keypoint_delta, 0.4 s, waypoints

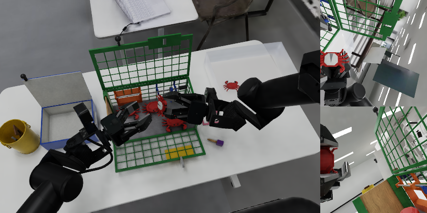R 15 644 351, -99 -6 15, -13 85 -50, 43. L -52 635 322, 80 -3 60, 54 -38 -75, 70. Camera 863, 0 88 47, 100 0 0

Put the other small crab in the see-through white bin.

R583477538494590503533583523 L503507506459599576395597512
